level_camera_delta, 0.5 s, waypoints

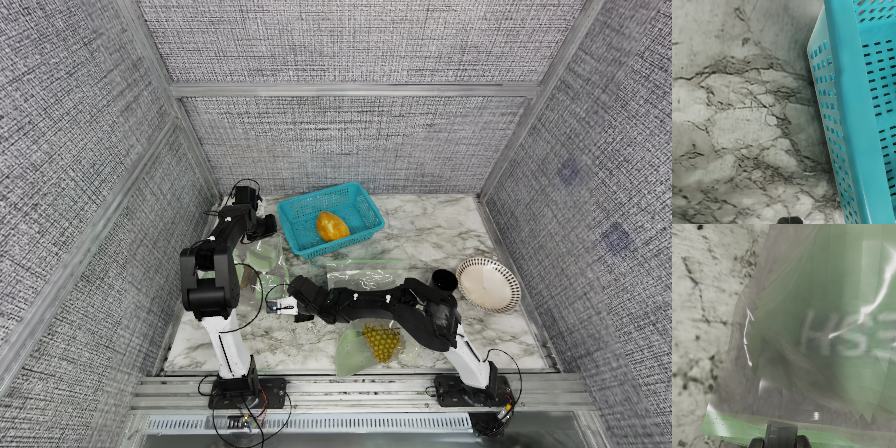R -152 856 368, -63 70 34, -6 -47 88, 14. L -229 779 598, 23 87 44, 94 -31 12, 0. Camera 887, 0 78 63, 100 0 0

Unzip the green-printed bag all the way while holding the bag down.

R497455553530489498498 L501503486496500500500
